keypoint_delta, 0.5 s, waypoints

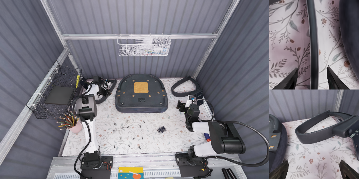R 392 777 514, 15 30 94, 98 6 -18, 90. L -258 849 662, 25 87 43, 91 -6 -42, 50. Camera 881, -1 77 64, 100 1 0

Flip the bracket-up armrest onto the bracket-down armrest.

R500500500 L512519518494500506503497502
